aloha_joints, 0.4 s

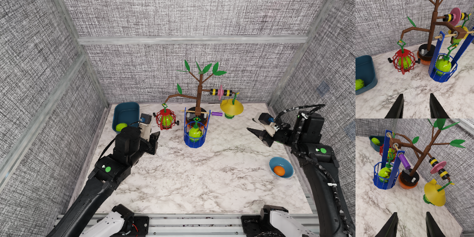R joints -7 58 67 -39 -43 -50, 296 -227 342, 71 59 -37, 70 -57 43, 39. L joints -29 50 59 -33 -7 -4, 275 169 326, 85 -35 -40, -38 -93 1, 34. Camera -123 70 887, 64 0 -77, 0 -100 -1
[-0.511, 0.881, 1.038, -0.571, -0.114, -0.062, 0.36, -0.130, 1.018, 1.172, -0.689, -0.751, -0.865, 0.42]

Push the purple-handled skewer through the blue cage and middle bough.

[-0.505, 0.883, 1.019, -0.561, -0.108, -0.045, 0.36, -0.130, 1.018, 1.174, -0.690, -0.751, -0.864, 0.43]
